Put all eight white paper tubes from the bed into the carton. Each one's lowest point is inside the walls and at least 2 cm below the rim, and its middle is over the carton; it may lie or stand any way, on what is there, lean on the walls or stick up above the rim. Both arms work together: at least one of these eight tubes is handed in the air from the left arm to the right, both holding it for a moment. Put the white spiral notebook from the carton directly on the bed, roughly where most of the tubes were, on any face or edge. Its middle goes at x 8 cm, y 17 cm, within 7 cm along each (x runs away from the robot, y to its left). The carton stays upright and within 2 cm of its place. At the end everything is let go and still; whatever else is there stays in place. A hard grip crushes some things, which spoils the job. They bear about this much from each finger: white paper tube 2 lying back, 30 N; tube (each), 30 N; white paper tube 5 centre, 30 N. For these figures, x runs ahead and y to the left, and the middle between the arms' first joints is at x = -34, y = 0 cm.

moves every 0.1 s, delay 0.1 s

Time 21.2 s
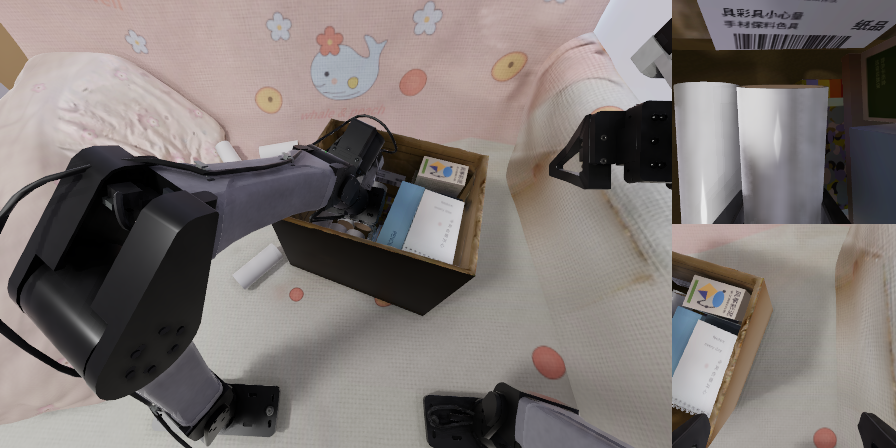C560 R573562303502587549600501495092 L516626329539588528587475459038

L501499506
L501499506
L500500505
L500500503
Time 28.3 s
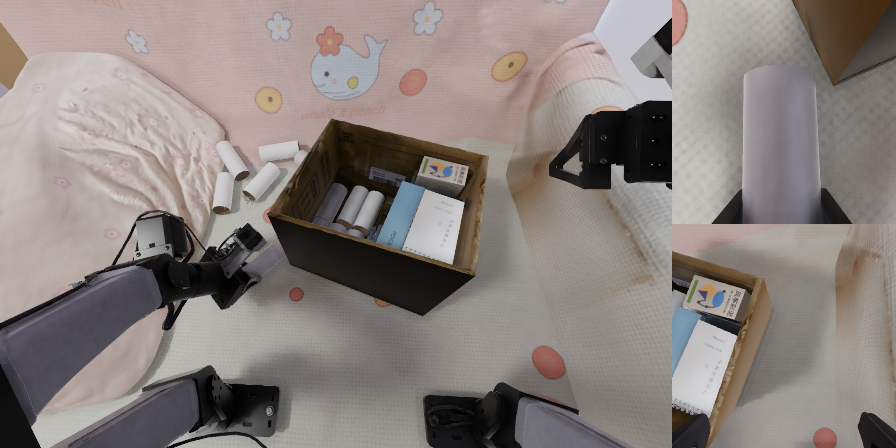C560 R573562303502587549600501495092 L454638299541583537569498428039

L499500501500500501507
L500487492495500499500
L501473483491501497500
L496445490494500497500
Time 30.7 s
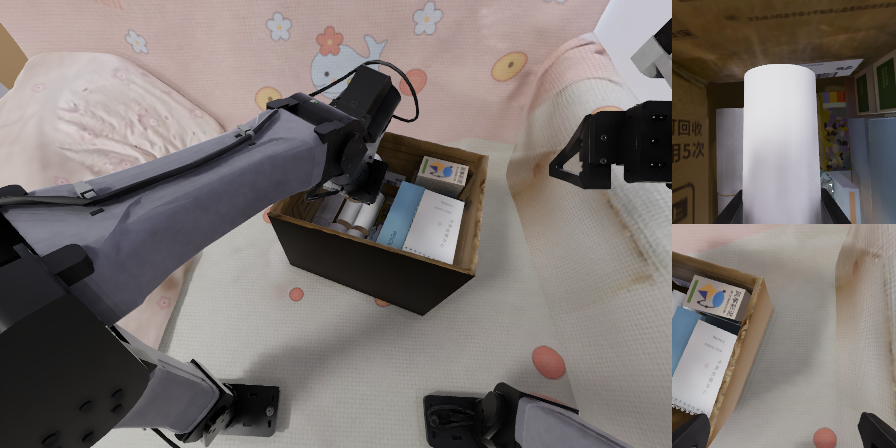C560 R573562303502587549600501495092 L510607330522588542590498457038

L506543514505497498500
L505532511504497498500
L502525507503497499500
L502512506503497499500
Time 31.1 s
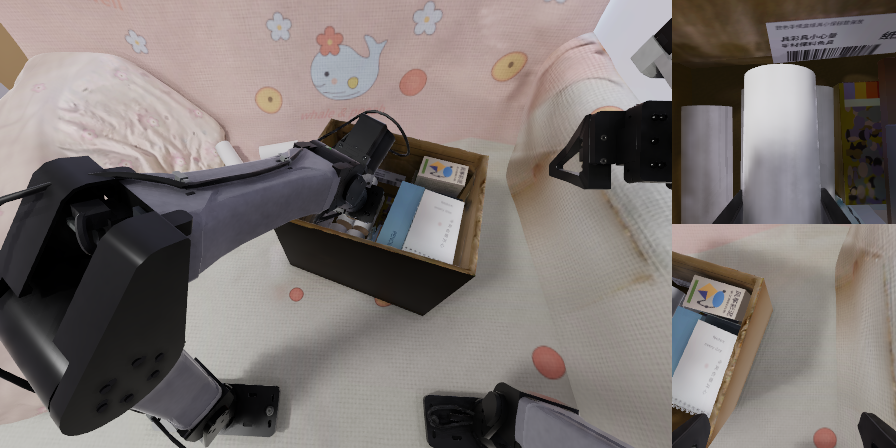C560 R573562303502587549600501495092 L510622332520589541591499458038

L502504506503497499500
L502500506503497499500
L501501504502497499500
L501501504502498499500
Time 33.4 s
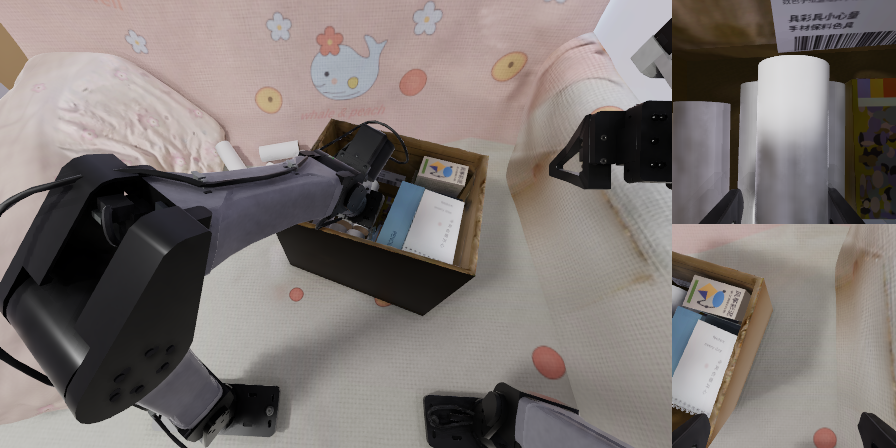C560 R573562303502587549600501495092 L509625331517590541592501460049

L488409487499493501500
L486395488501489500500
L479396495502481500509
L472404500502475500509
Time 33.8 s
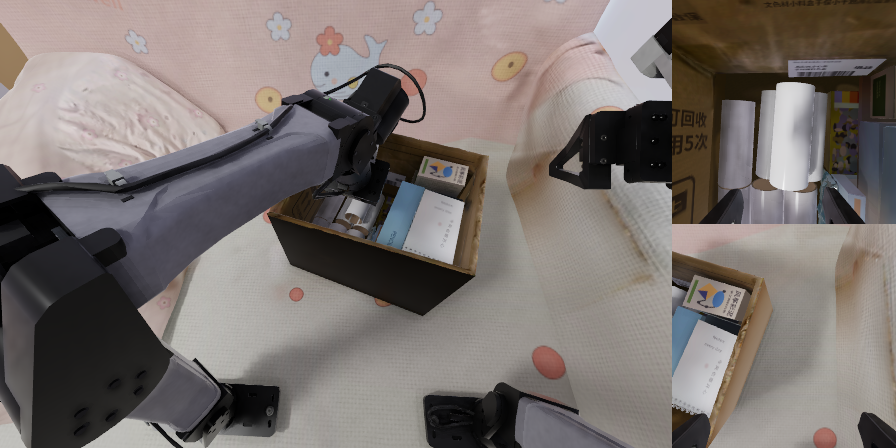C560 R573562303502587549600501495092 L509601331515589543594500466051

L458426510502469499505
L448450520501465499500
L431488530497463501500
L421508537496463502500
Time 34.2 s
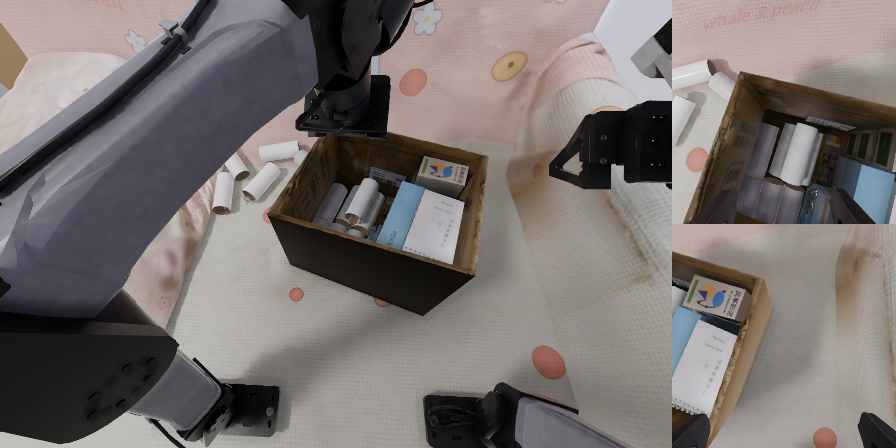C560 R573562303502587549600501495092 L502574339508584554600494493058

L418522535495467503500
L421524535496471503500
L427529533496476503500
L430534533496478503500
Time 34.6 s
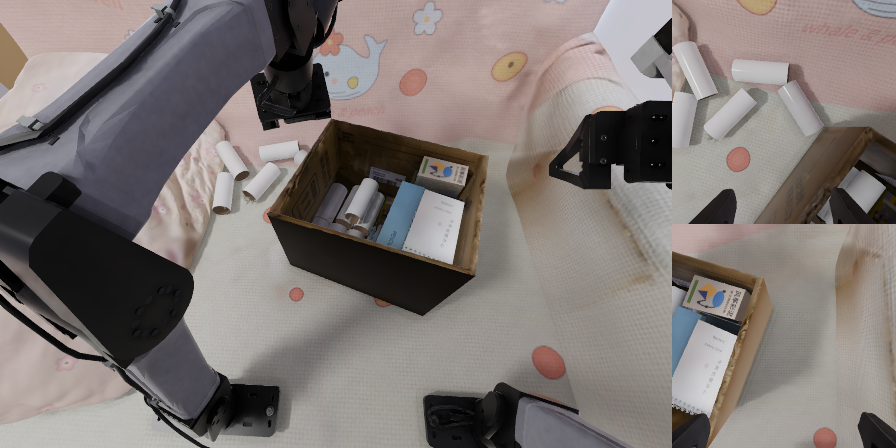C560 R573562303502587549600501495092 L478582351488587548596498528058

L433540534496481502500
L434544533496483502500
L436548533496485502500
L438550532496486502500
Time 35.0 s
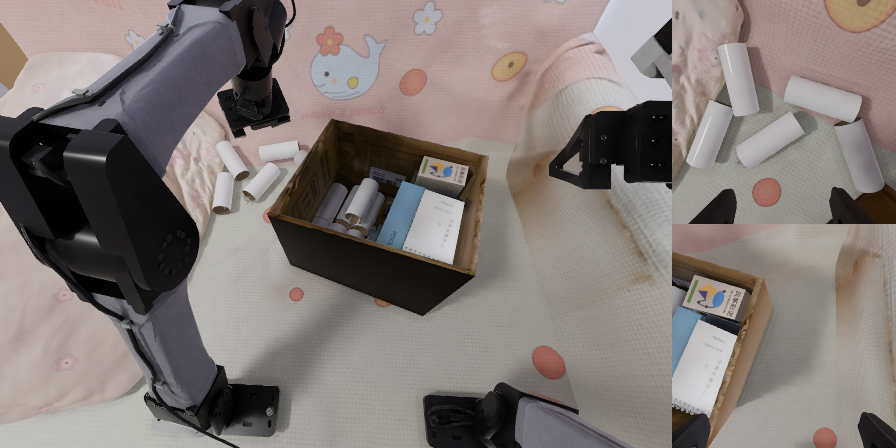C560 R573562303502587549600501495092 L457598361476589538588503547058

L445548530496488502500
L451544529498490502500
L464529521500494501500
L475518512500496501500
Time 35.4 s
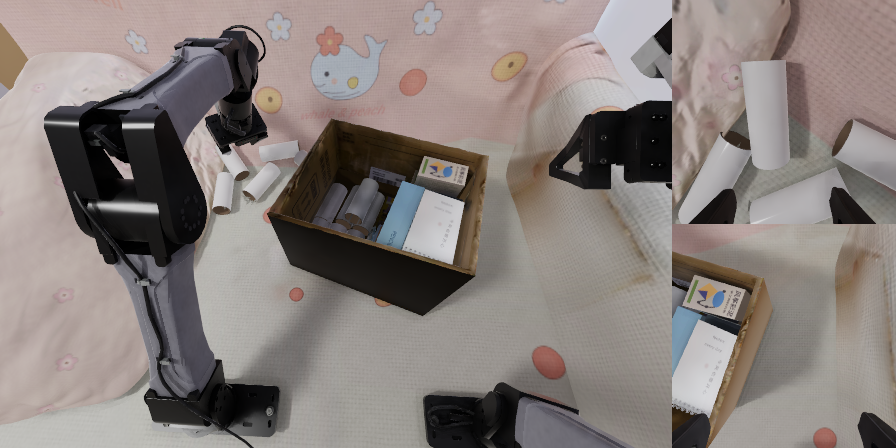C560 R573562303502587549600501495092 L441617369471592527581508558058

L485503508
L490497506
L491495504
L491495503
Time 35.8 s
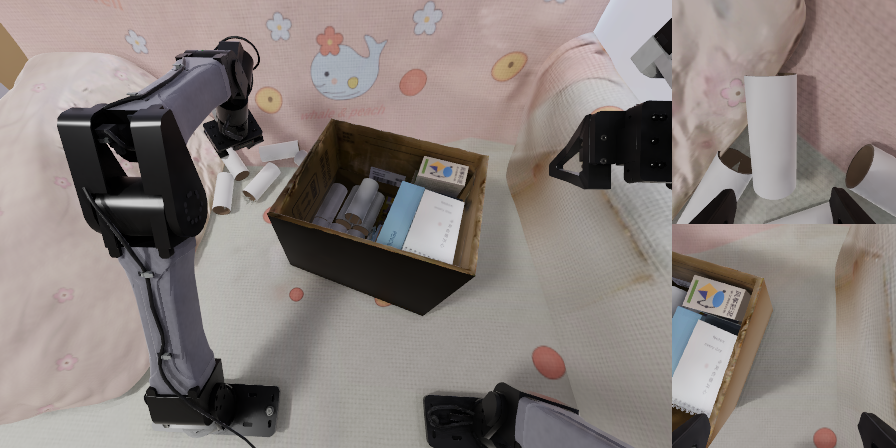C560 R573562303502587549600501495092 L438621371470592527580508560058

L491496503
L491496503
L492497501
L494500499
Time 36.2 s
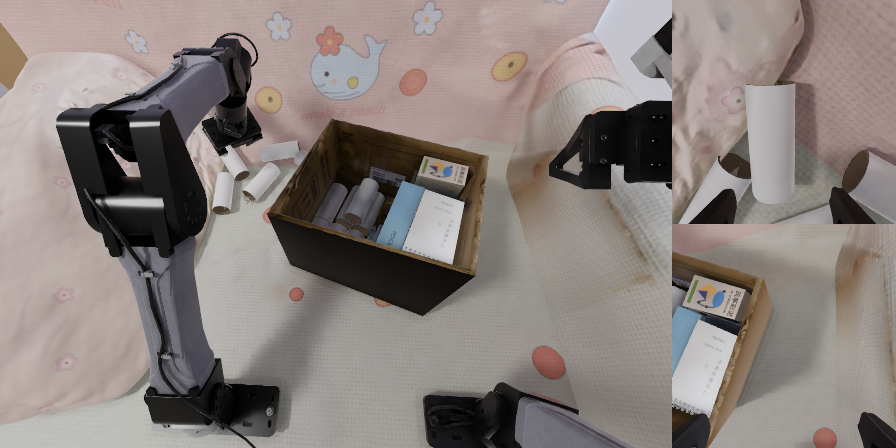C560 R573562303502587549600501495092 L437620372470591529579507560058

L497501497
L499501497
L500501496
L500500497
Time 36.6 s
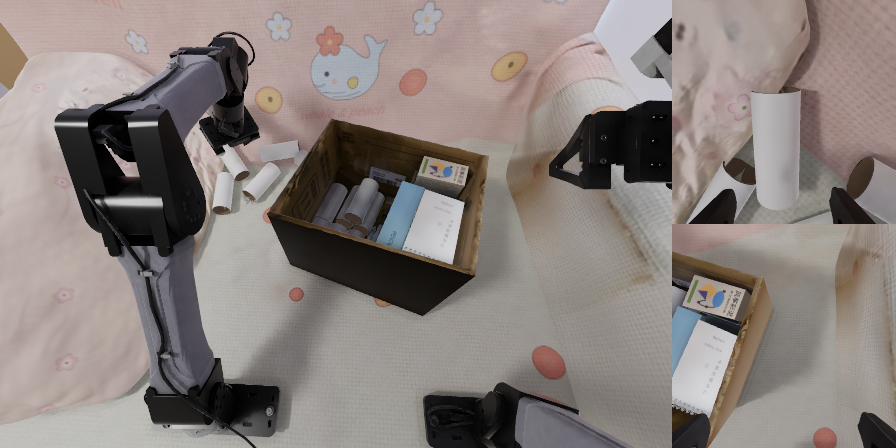C560 R573562303502587549600501495092 L436620373470591528579508560058

L500500498
hold
hold
hold
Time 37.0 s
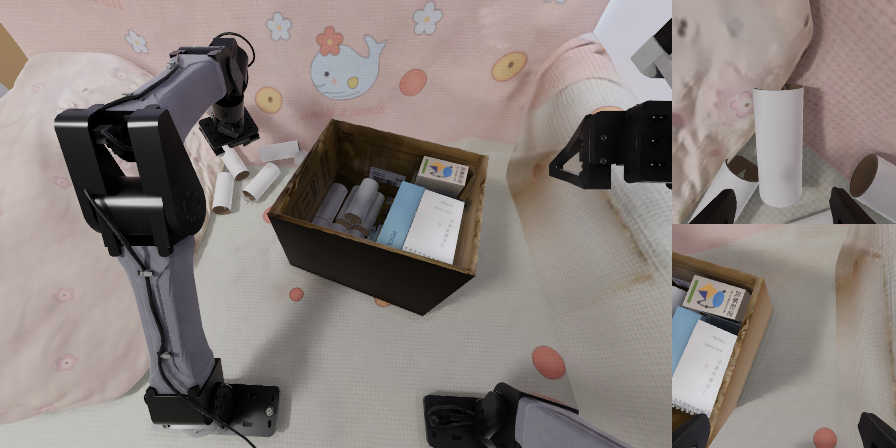C560 R573562303502587549600501495092 L436620372470591527579508560058

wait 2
L492500513507500503500
L483500526513501506500
L482515523512500506500
L485532513508500504500
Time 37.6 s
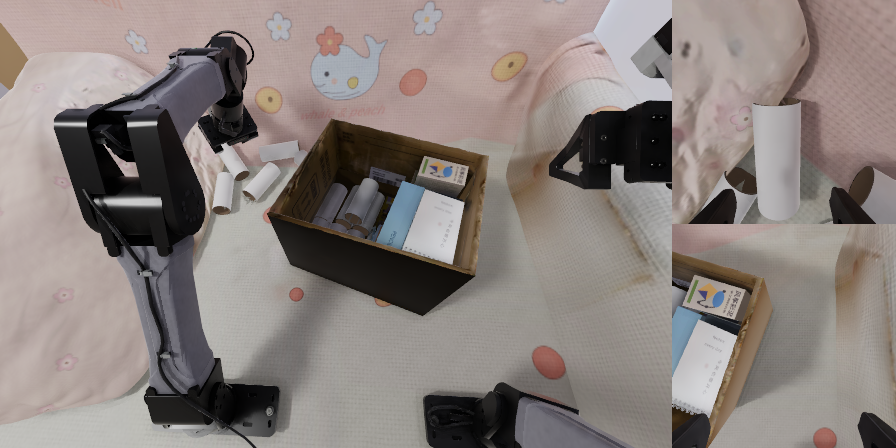C560 R573562303502587549600501495092 L434620375467589532579508560058

L491537504504500502500
L496534501502500501500
L498524503
L498520501502500501500
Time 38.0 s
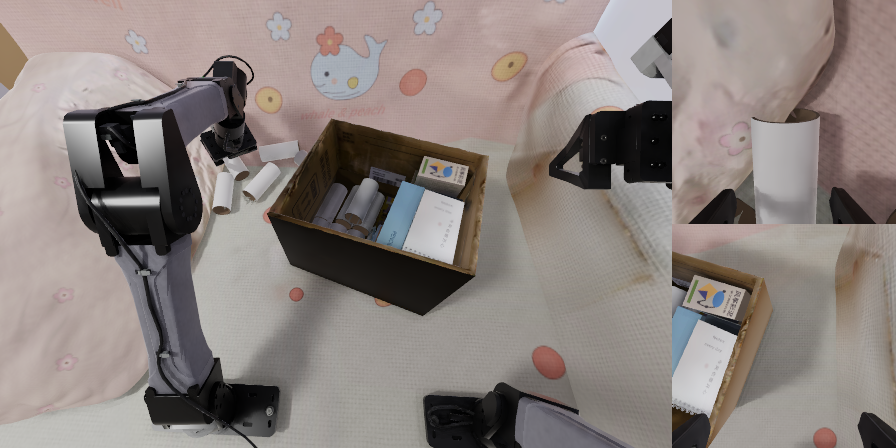C560 R573562303502587549600501495092 L431630375465588532579509561058

L498514501502500500495
L499510501501500500495
L499508501501500500494
L499508501501500500494
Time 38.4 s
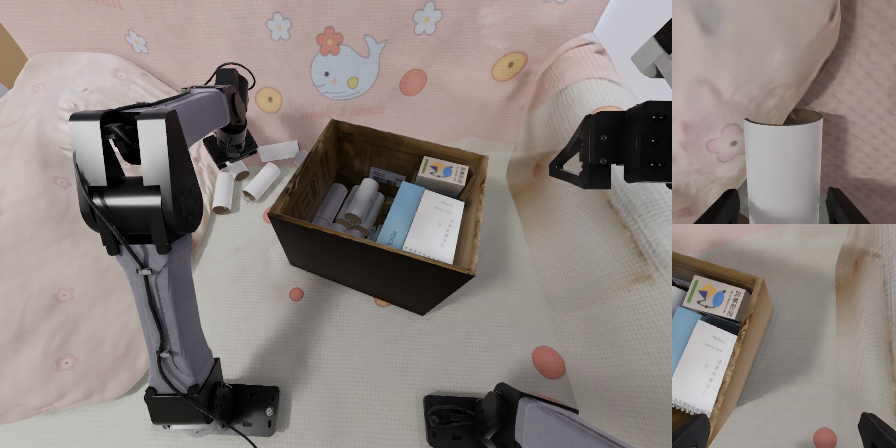C560 R573562303502587549600501495092 L431633375465588533579509561053

L499507501501500500494
L499507501501500500494
L499506500501500500494
L499505499500500500494
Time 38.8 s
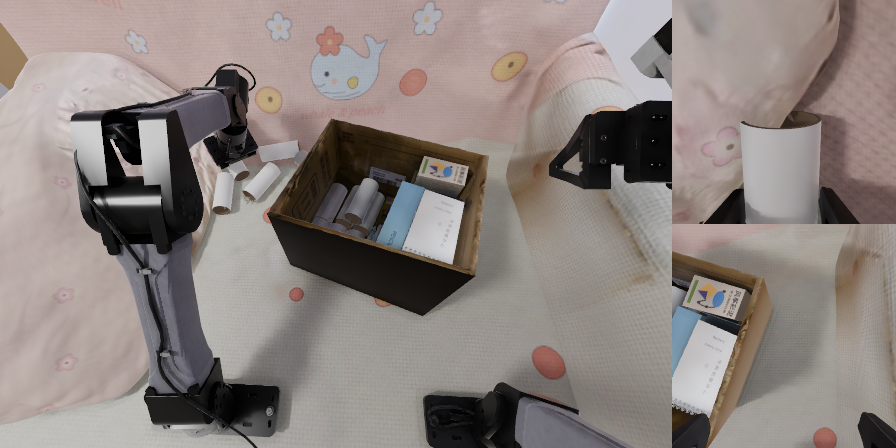C560 R573562303502587549600501495092 L430633375465587533579508561044

L499502500500500500494
L500500500500500500494
L500500500500500500494
L500500500501500500495
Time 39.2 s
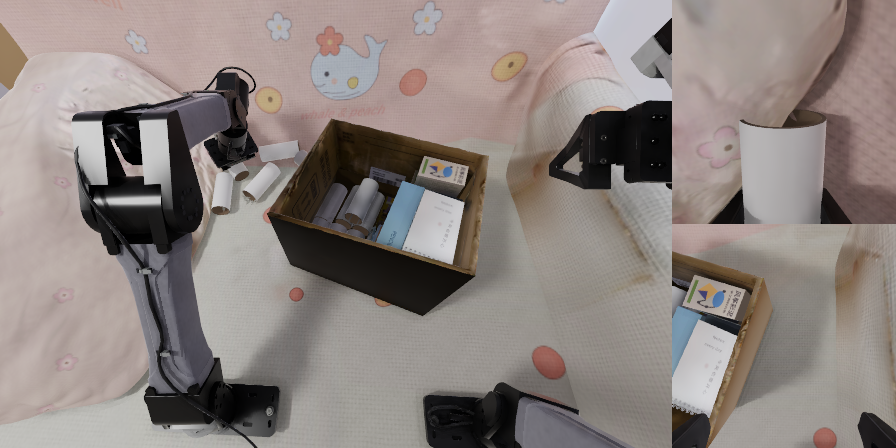C560 R573562303502587549600501495092 L430634375465587533579509561038

L500500500500500500495
L507487495498508500507
L514475490496515501500
L528453481497521501500
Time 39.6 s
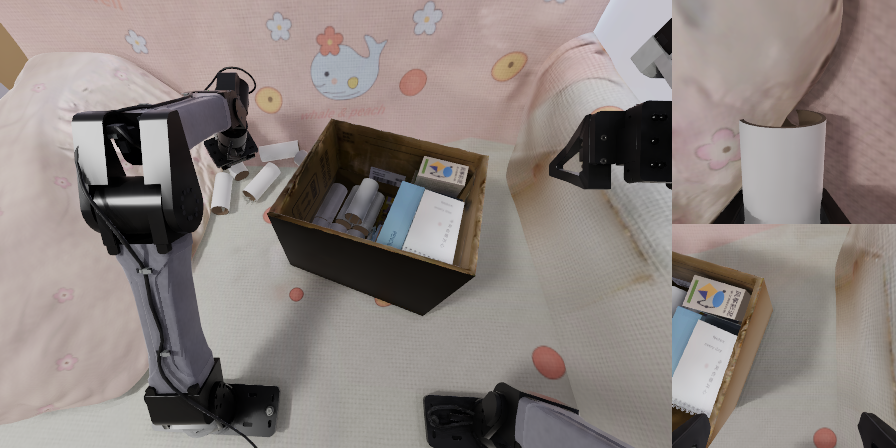C560 R573562303502587549600501495092 L430634375465587534580510559038

L542431472498524500500
L554411469502525499500
L563400470506525498500
L566406464505524497500
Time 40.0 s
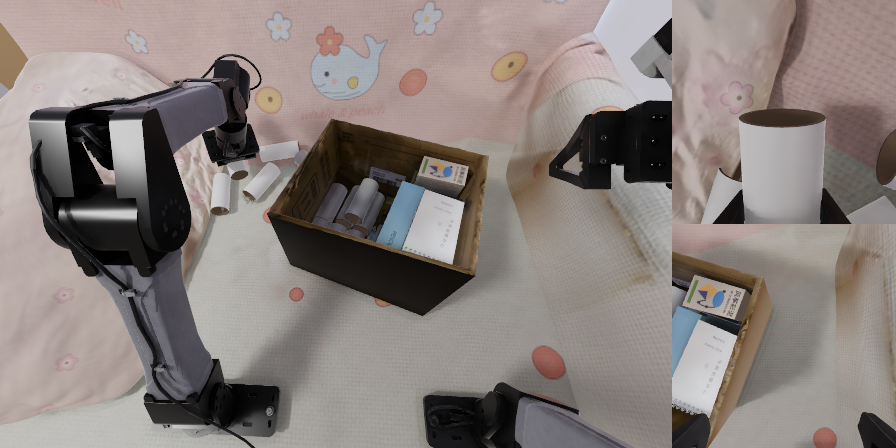C560 R573562303502587549600501495092 L438621368469587537590514542038

L563418458502522497500
L562430452499521497500
L563433450499521498500
L566431449499521497500
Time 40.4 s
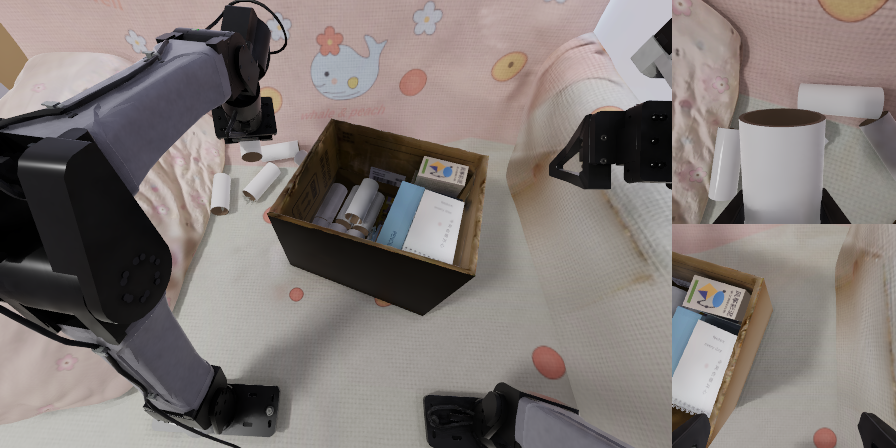C560 R573562303502587549600501495092 L456598358477586547597513522038

L567425450501521496500
L570427450501522495500
L572435447500523495500
L574457450497524495500
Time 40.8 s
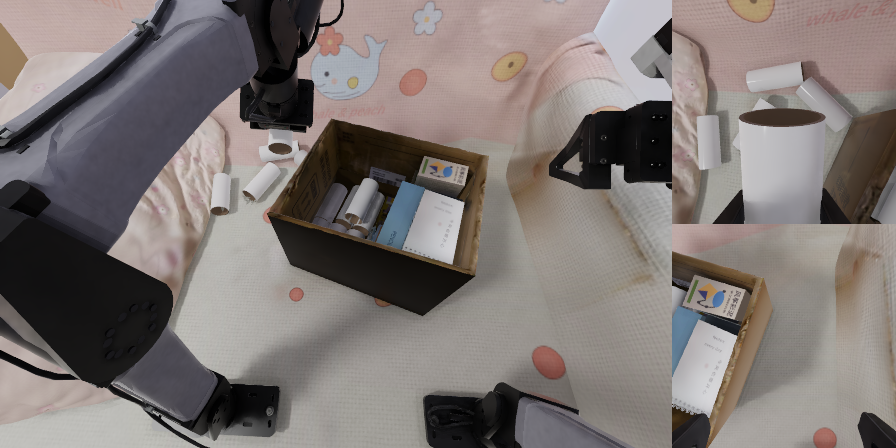C560 R573562303502587549600501495092 L478581348488585551599513501038

L573476454495524496500
L563510465493522497500
L555538476491520499500
L539565487489516501500
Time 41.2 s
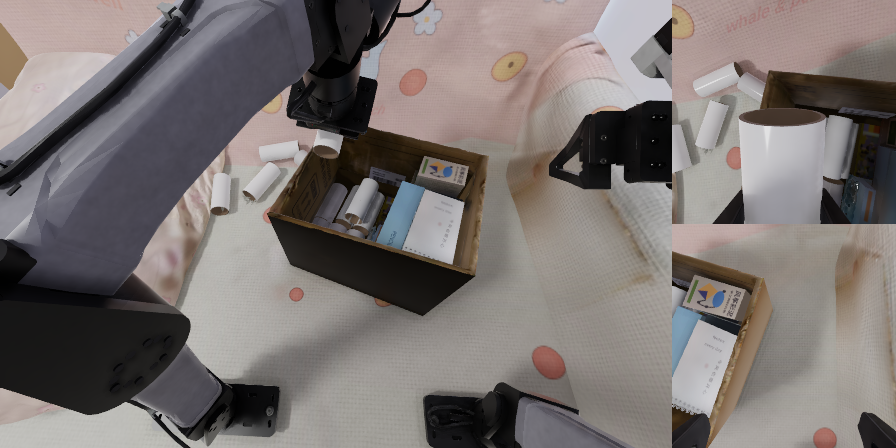C560 R573562303502587549600501495092 L499577337501587550597512478038

L530577496491512501500
L521570501494509499500
L517558505498507496500
L515543505501505494500
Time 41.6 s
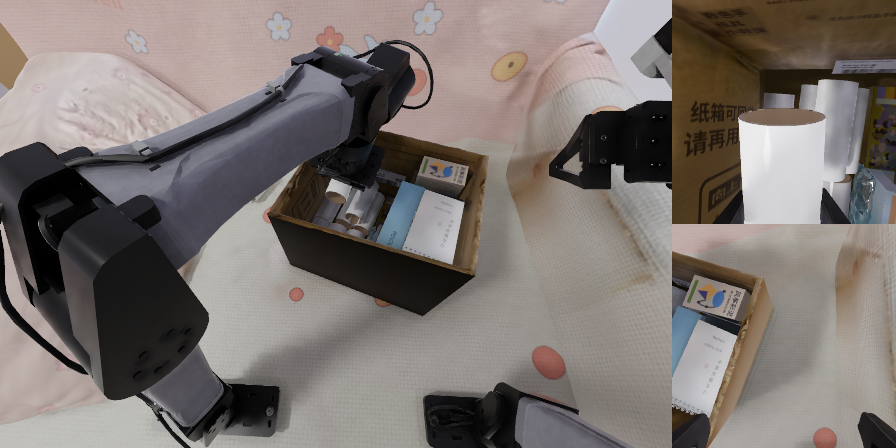C560 R573562303502587549600501495092 L503604334497593537593516467038

L511537505501504494500
L509527502500503495500
L507520500499502496500
L507508500499502496500
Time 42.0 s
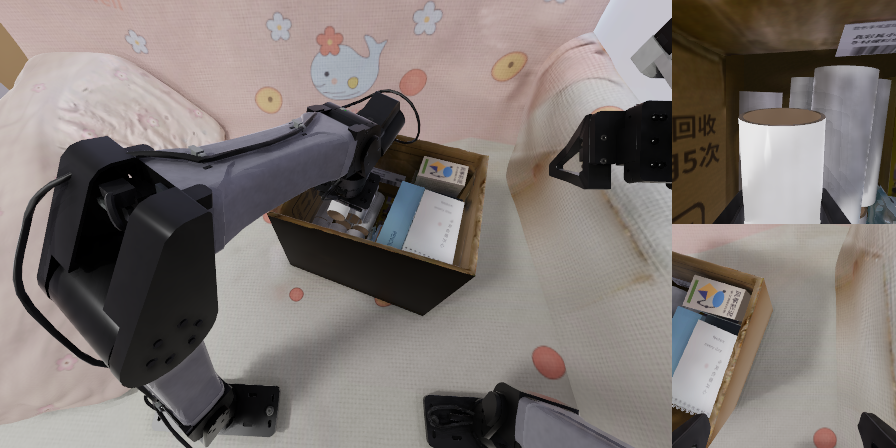C560 R573562303502587549600501495092 L503618334498593536592516465038

L507500499500501495500
L507497499500501495500
L506497497499501496500
L506496497499501496500
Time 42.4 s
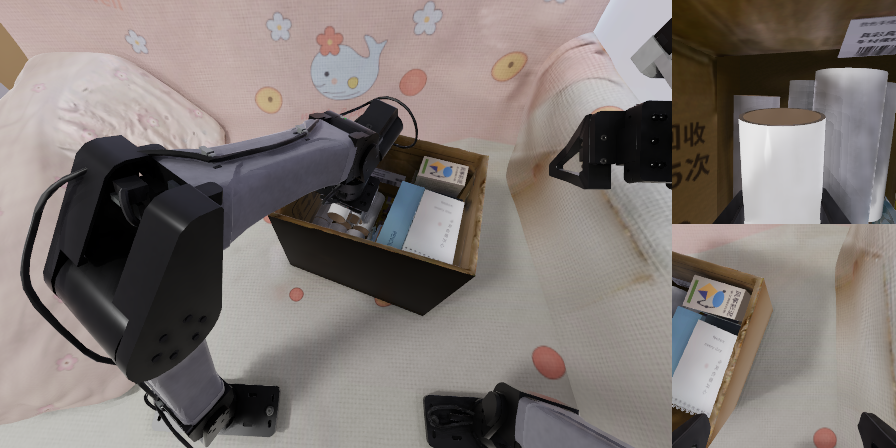C560 R573562303502587549600501495092 L503620335498593537592516465038

L506496496498501496500
L505496497499501497500
L504496497499501497500
L503495498
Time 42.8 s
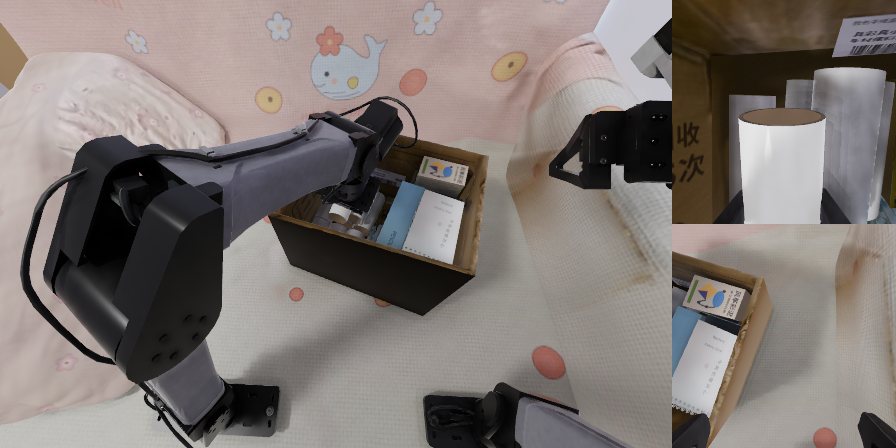C560 R573562303502587549600501495092 L504620334500593536592514464038

L502495499
L501495499
L501495500
L500495500
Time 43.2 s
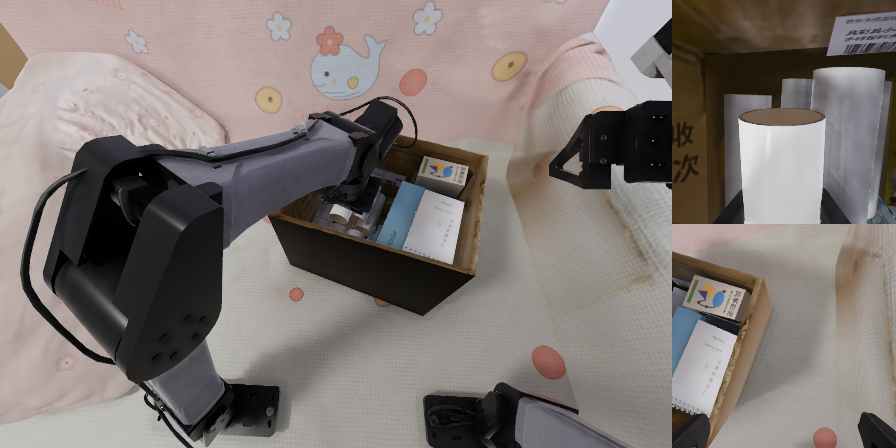C560 R573562303502587549600501495092 L504621334501594535592513464038

L500495500
L500495500
L500495500
L500495500
L500496500
L500497500
L500497500
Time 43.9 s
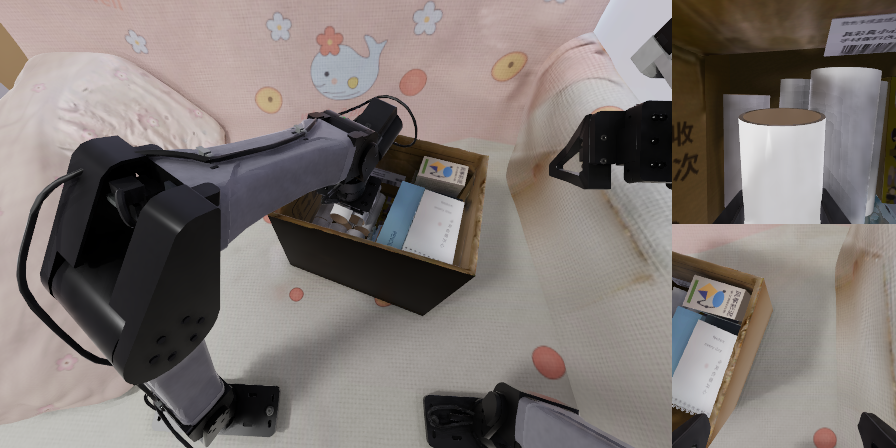C560 R573562303502587549600501495092 L504620334502594535592512464038

L499498500
hold
hold
hold
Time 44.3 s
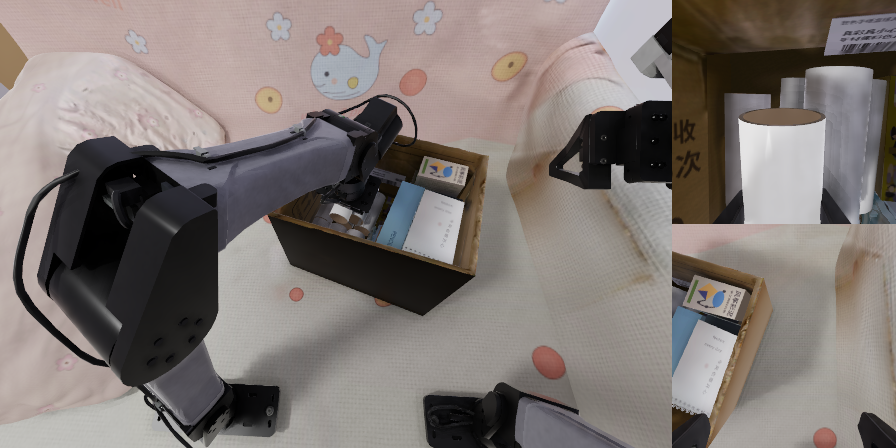C560 R573562303502587549600501495092 L504620334502594535592512464038

hold
hold
L500500501500500500514
L501500501500500500511
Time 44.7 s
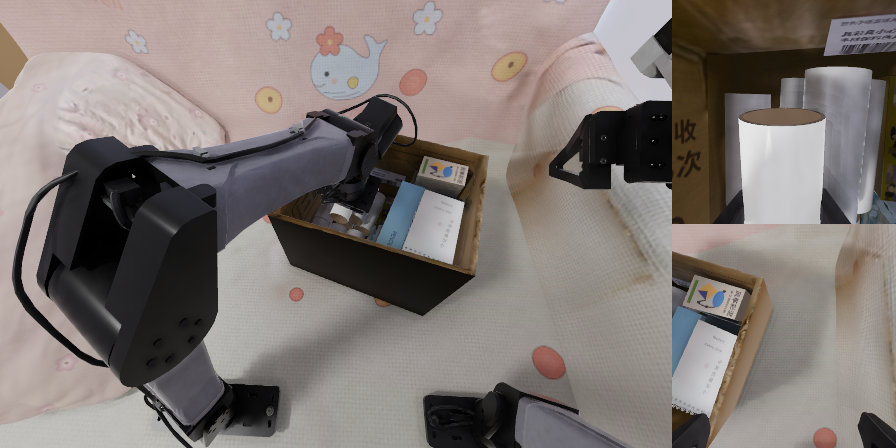C560 R573562303502587549600501495092 L504620334502594535592512464040

L501500501500500500505
hold
hold
hold
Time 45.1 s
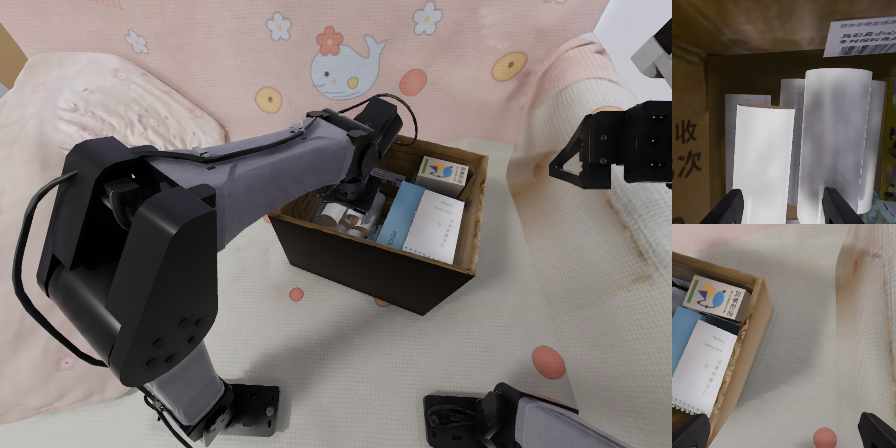C560 R573562303502587549600501495092 L504619334502594535592512464049

L496492492497500503500
L492483483493499505500
L493459479493498505500
L495441477495497504500
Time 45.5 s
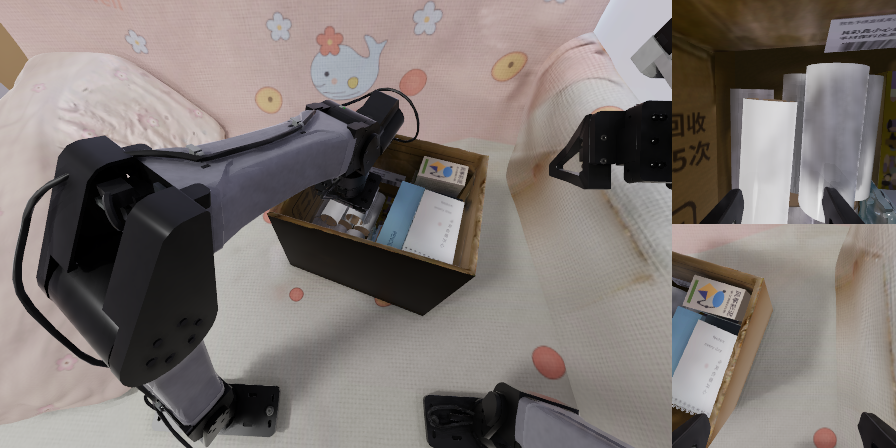C560 R573562303502587549600501495092 L504616333500595533592513463049

L498423482499495501509
L499416485502493498509
L487425495505490495505
L474438503506488494500
